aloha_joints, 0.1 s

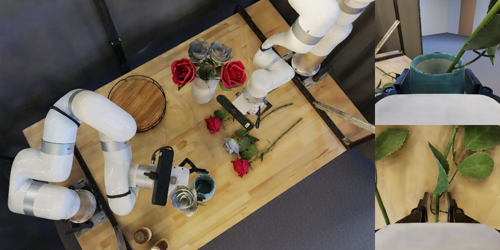R joints 191 -5 -188 23 -5 17 -2, -27 -206 17, 0 0 -100, 99 17 0, 27. L joints 47 67 -49 20 41 -76 54, -204 123 183, -65 -76 -3, -76 65 0, 78. Camera -252 230 1258, 23 -15 -96, -55 -84 0
[0.823, 1.168, -0.857, 0.346, 0.713, -1.335, 0.938, 0.88, 3.334, -0.088, -3.280, 0.407, -0.085, 0.303, -0.029, 0.30]

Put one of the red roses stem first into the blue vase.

[0.823, 1.168, -0.857, 0.346, 0.713, -1.335, 0.938, 0.75, 3.388, -0.087, -3.321, 0.415, -0.329, 0.317, 0.214, 0.31]
